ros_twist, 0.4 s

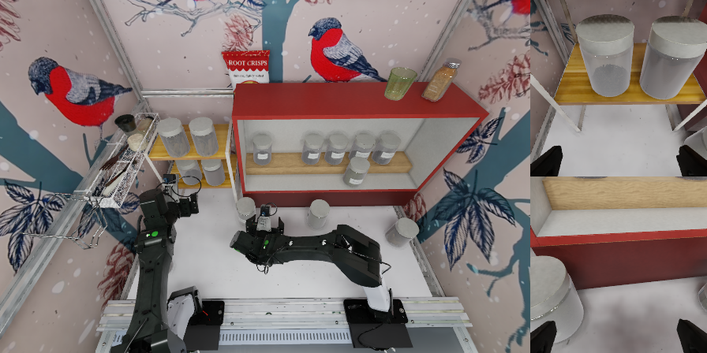R 295 56 136, 93 -14 -33, -14 -99 3, 91. L 321 354 256, 90 0 -44, 0 -100 0, 92. Camera -123 66 883, 65 0 -76, -1 -100 0

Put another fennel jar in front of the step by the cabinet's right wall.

right_twist: {linear: {x: -0.009, y: 0.128, z: -0.047}, angular: {x: -0.03, y: -0.08, z: 0.01}}
right_gripper: {position: 0.092}
left_twist: {linear: {x: 0.000, y: 0.000, z: 0.000}, angular: {x: 0.00, y: 0.00, z: 0.00}}
left_gripper: {position: 0.092}
